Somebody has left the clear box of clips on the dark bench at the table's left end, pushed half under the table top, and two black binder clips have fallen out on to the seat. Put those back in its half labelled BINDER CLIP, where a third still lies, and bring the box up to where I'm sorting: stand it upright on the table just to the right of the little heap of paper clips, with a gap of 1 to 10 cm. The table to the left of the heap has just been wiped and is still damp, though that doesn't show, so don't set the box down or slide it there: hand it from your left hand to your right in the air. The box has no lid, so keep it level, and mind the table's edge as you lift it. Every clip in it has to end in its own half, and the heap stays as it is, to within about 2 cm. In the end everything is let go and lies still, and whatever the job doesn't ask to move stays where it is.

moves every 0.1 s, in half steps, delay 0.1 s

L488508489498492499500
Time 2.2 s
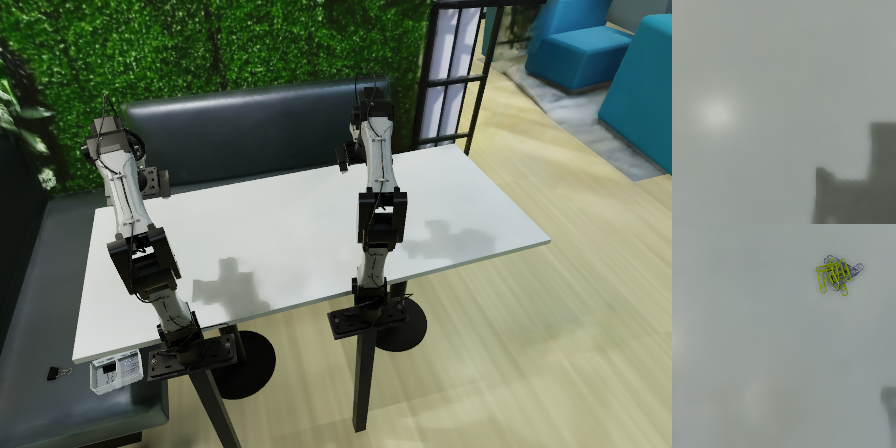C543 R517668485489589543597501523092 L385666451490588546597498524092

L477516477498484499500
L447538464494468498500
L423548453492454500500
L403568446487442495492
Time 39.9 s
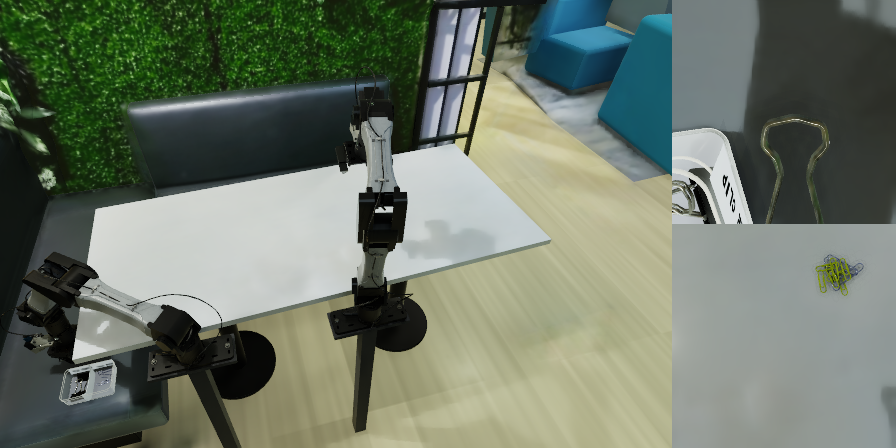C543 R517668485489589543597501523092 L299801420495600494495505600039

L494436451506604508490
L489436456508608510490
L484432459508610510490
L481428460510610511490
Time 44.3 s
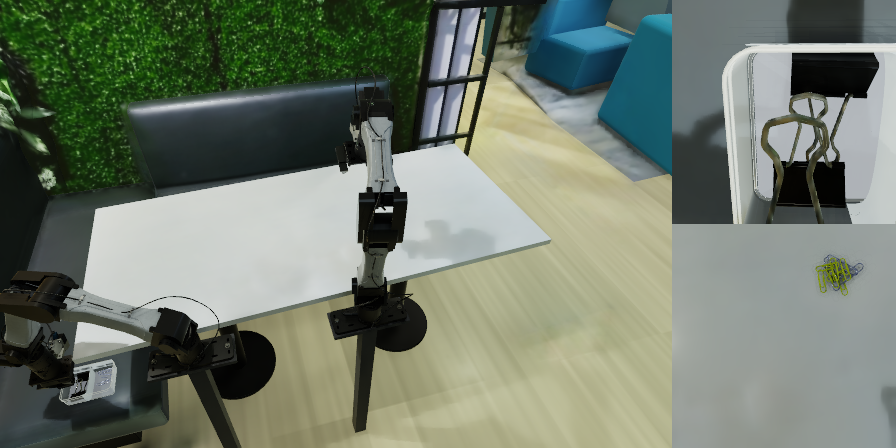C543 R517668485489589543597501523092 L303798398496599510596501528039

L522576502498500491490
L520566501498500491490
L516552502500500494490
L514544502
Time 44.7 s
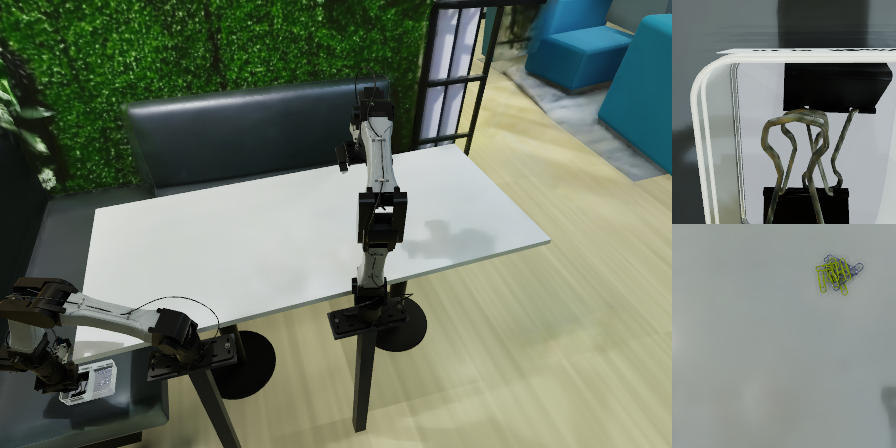C543 R517668485489589543597501523092 L304804397498600509596499528039

L516542502500500494514
L518540501500500494508
L520540501500500494506
L520538501500500494500
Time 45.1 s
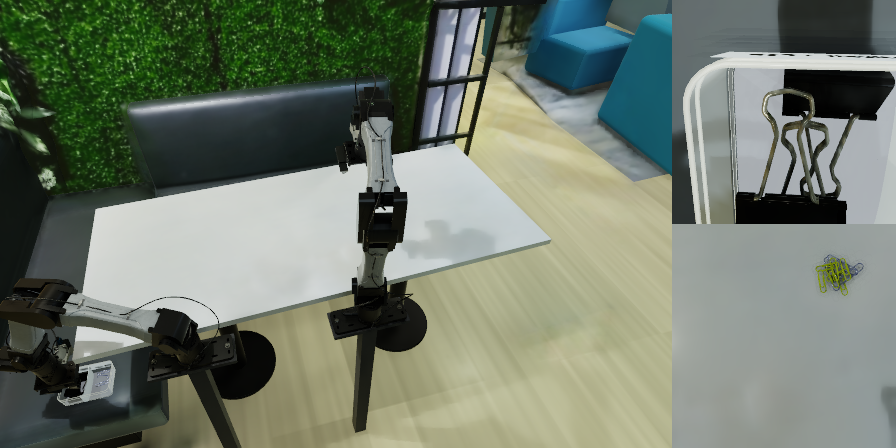C543 R517668485489589543597501523092 L303804398497599510596500528048

L522538502498500491500
L520534501498500491500
L514520502
L498478501499500502500
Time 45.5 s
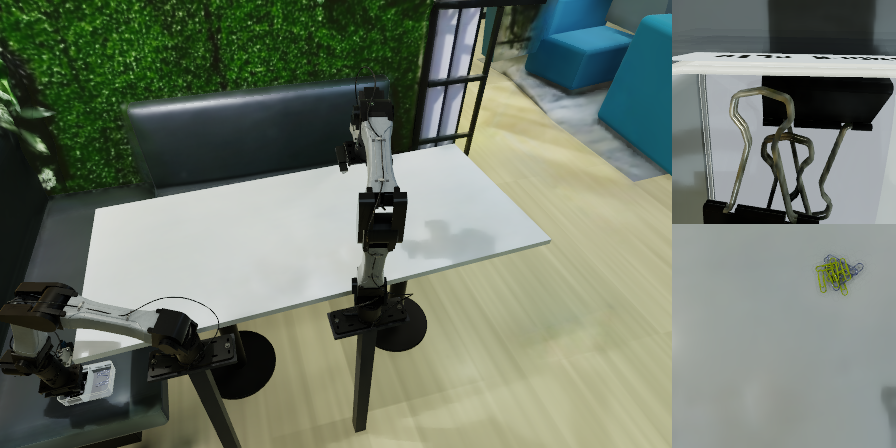C543 R517668485489589543597501523092 L305809397499600509596498528047

L487446503499500504500
L489428501
L485412500
L464404505501500511500
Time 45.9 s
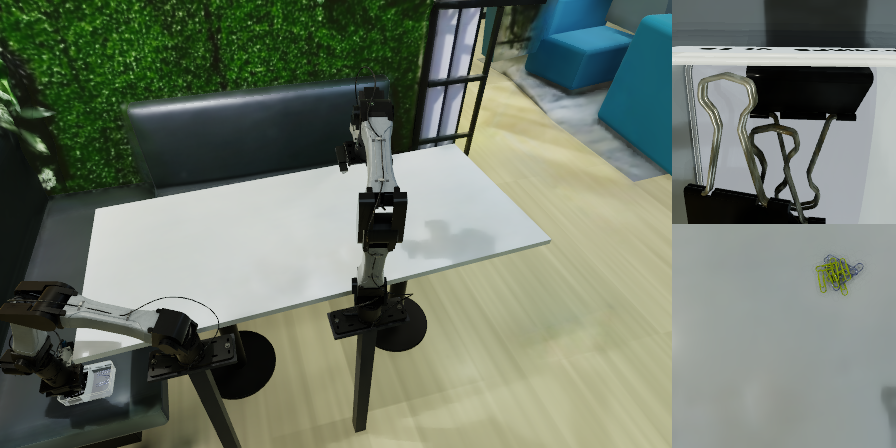C543 R517668485489589543597501523092 L306806397501600509596496528047

L452404508505500512500
L442410516510500511488
L427414526514500510488
L425432526513500512489
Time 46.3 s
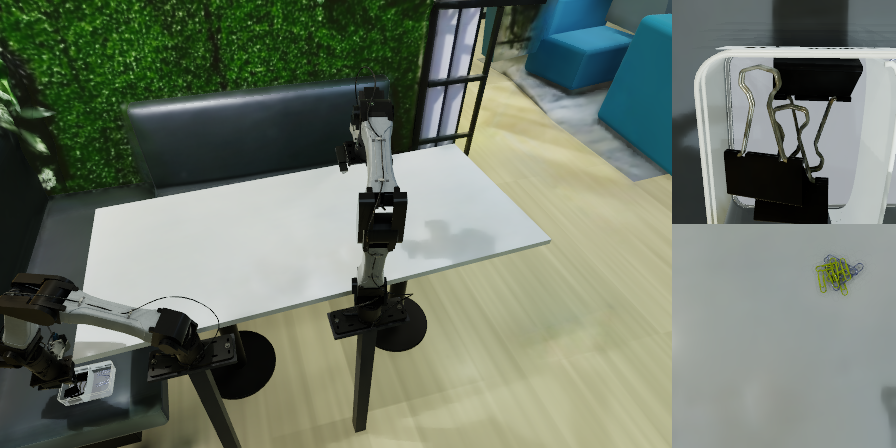C543 R517668485489589543597501523092 L303797398502599511596495528038

L438458525514500510494
L470488519509500504500
L490512514506500500500
L506524510
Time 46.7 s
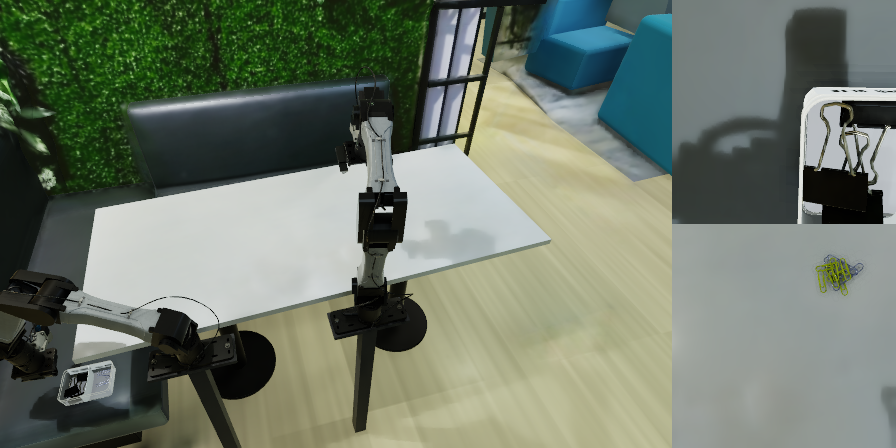C543 R517668485489589543597501523092 L293791401496599516596500528030

L511522507
L504510507
L498500508
L498498508
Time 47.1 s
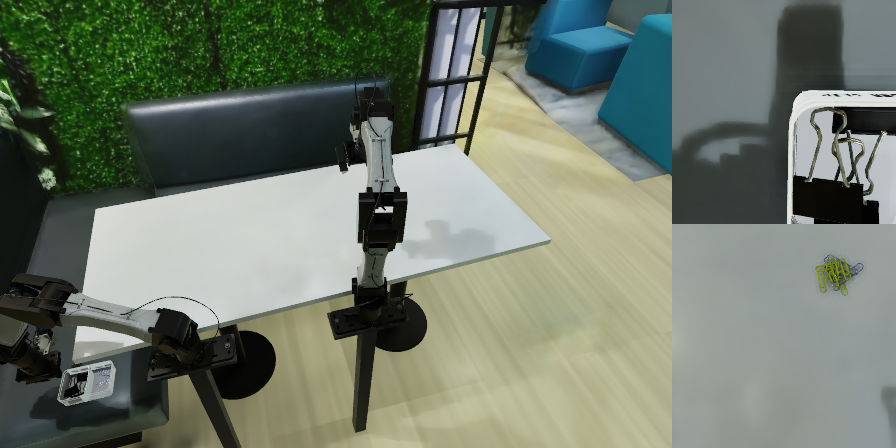C543 R517668485489589543597501523092 L295794401498599516596497528030

L500500506
L500500506
L500500506
L501500504
hold
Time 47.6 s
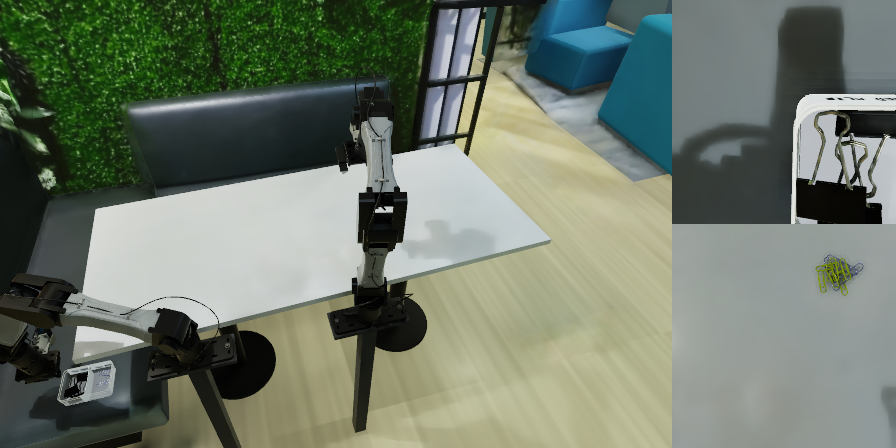C543 R517668485489589543597501523092 L294794401498599516596498527030

hold
hold
hold
L498516506
L496532514499502502500
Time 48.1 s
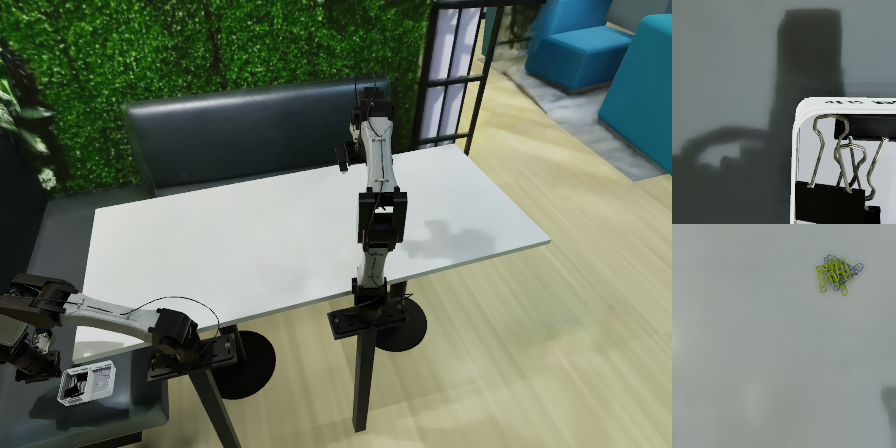C543 R517668485489589543597501523092 L294794402498598517596497528030

L500556515
L500574516
L497562512
L496544507
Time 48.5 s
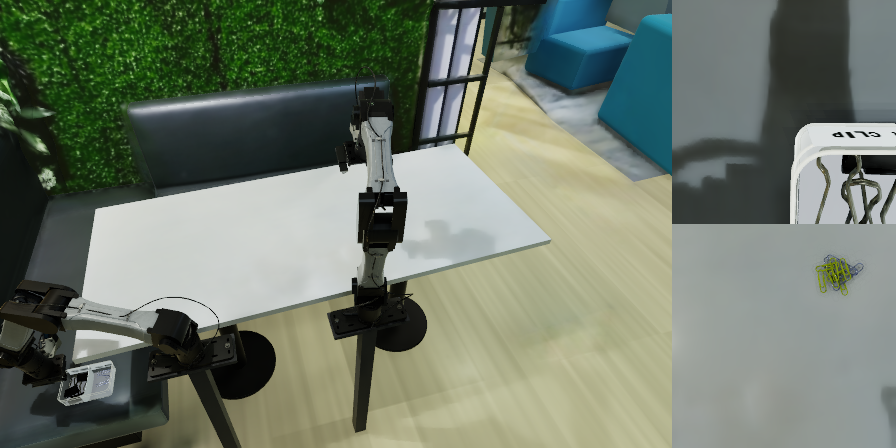C543 R517668485489589543597501523092 L295804403499599517596496528030

L490518506
L484504506
L486498505
L490500506
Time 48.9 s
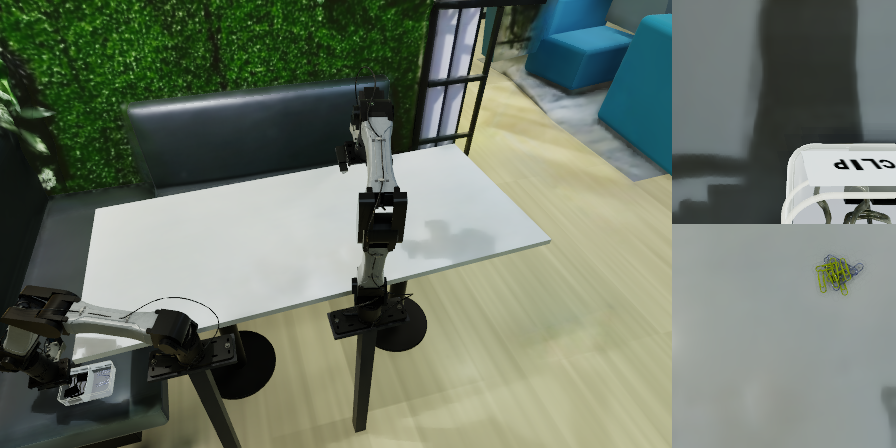C543 R517668485489589543597501523092 L295808403499599517596496528030

L495500505
L495500505
L495500505
L495500505
L497500503
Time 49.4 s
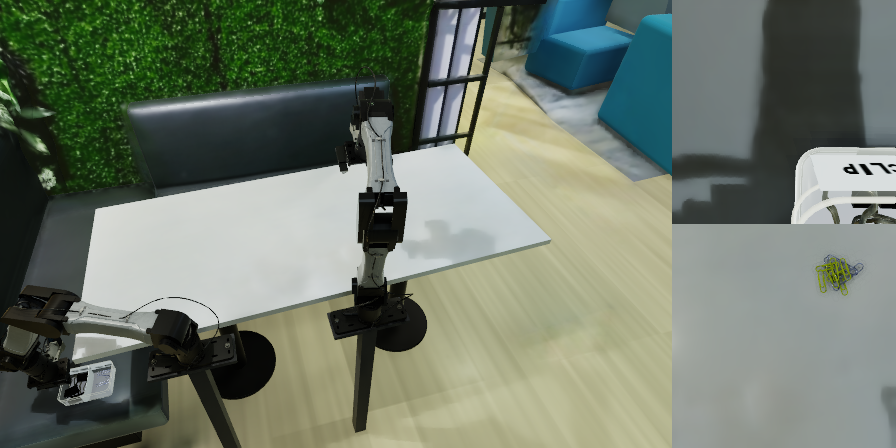C543 R517668485489589543597501523092 L294808404498599517596497528030

hold
hold
hold
hold
L501500498500502500470
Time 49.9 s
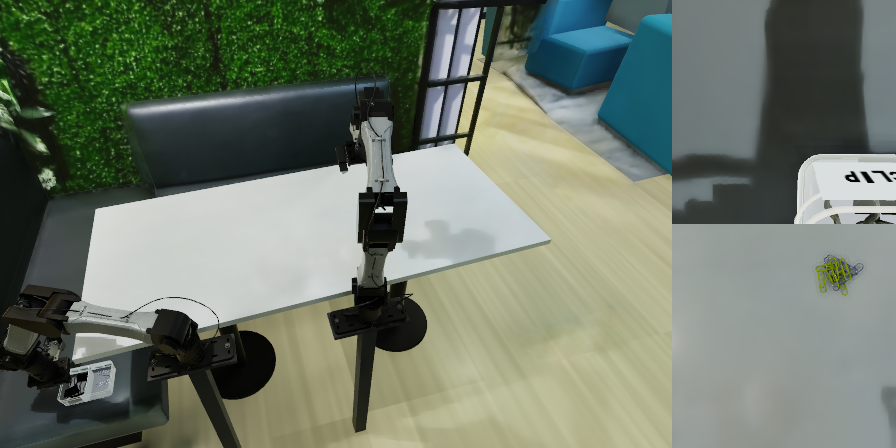C543 R517668485489589543597501523092 L294808404498598517596498527030

L501500498500502500470
L501502498500502500492
hold
hold
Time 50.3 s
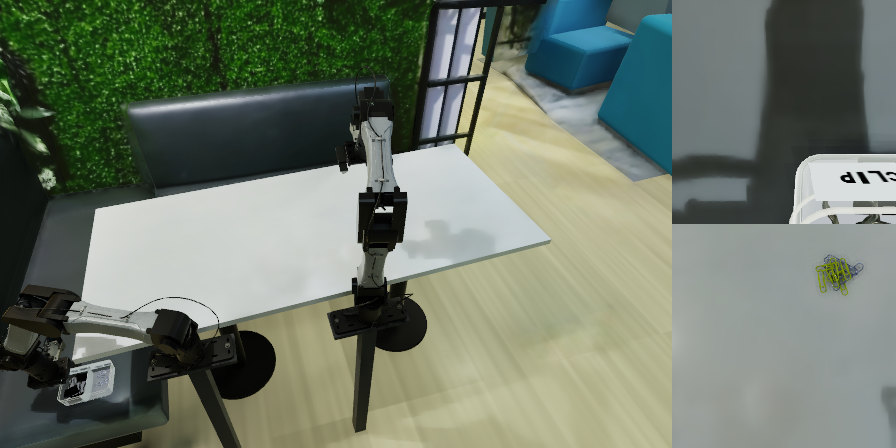C543 R517668485489589543597501523092 L294808404498598517596498527002

hold
L492466500499500502498
L484434500501500504498
L483392495
L477352492500500506498
L449312482501498513498
L431292472501496519498
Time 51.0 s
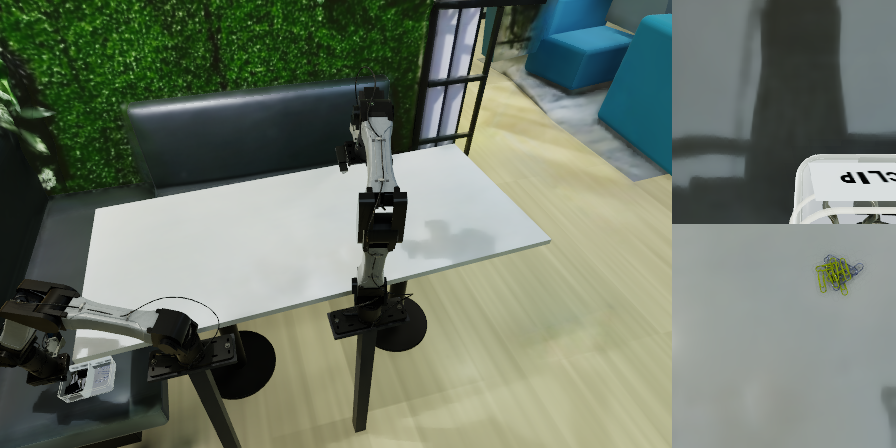C543 R517668485489589543597501523092 L296800404502599517596493527002

L431296455502494517498
L430304444502494517498
L432306443502494517498
L437302446501496519498
